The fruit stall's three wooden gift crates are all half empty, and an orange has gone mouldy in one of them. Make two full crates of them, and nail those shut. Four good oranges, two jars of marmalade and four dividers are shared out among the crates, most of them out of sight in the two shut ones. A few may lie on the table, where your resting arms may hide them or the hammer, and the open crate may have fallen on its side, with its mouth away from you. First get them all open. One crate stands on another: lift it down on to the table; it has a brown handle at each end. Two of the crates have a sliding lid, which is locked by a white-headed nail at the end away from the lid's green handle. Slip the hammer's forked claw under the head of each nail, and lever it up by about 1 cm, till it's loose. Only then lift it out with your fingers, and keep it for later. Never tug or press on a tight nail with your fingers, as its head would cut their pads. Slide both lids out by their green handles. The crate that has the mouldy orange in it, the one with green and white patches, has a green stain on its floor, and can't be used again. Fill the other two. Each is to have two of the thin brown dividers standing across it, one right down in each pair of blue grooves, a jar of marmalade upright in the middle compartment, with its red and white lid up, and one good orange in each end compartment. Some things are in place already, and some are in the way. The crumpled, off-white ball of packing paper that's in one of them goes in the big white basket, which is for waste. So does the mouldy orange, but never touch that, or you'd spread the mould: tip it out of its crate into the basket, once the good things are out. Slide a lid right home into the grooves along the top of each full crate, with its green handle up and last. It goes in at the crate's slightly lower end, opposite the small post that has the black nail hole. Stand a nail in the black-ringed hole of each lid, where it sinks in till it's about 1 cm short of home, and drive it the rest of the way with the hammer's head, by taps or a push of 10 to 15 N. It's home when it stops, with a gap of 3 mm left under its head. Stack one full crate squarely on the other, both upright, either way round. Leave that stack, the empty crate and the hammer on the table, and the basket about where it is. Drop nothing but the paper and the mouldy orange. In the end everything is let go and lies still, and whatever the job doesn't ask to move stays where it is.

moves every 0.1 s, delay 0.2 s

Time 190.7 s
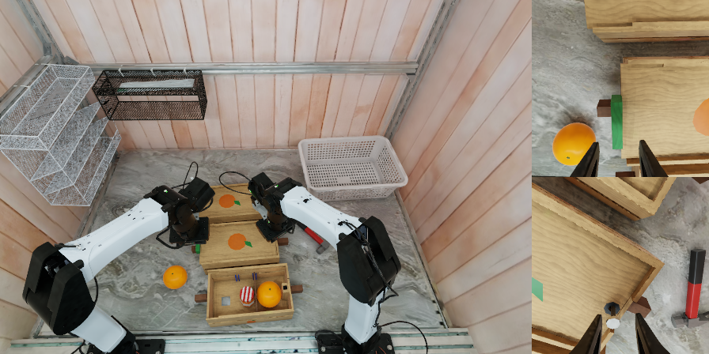C551 R507698352496599511581497559031 L451692347503599517599496510033

R495479499504499506500 L498503503
R496487499503499504500 L498502501
R497494499
R498498500
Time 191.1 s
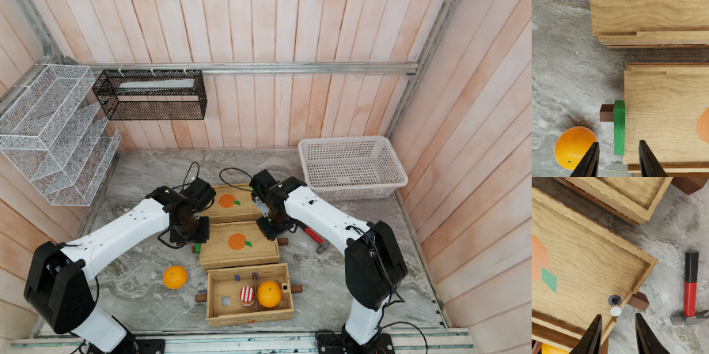C551 R506692352490598515581499558031 L450693348500598519599498511033

hold
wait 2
R498504501 L501505500
R498508501 L501509501
R498509501 L502509501
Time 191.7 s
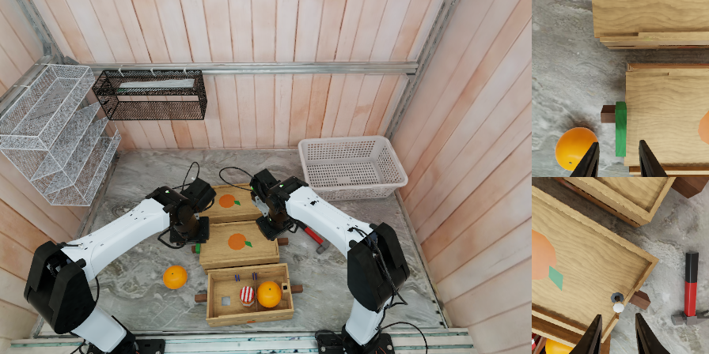C551 R506692352490598516581499559031 L450693348500598519599498511033

R500512500 L502508502
R501514499 L502507502
R501516499 L501508502
R502516499 L501509501
